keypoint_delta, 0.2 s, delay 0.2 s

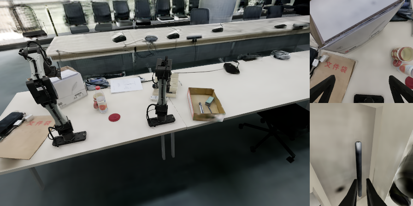R 95 820 1190, 7 87 48, 12 -49 87, 16. L -676 538 923, -14 89 43, 96 1 29, 94. Camera 849, 0 63 78, 100 0 0

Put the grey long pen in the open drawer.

R499437471500503487501512481 L500500500
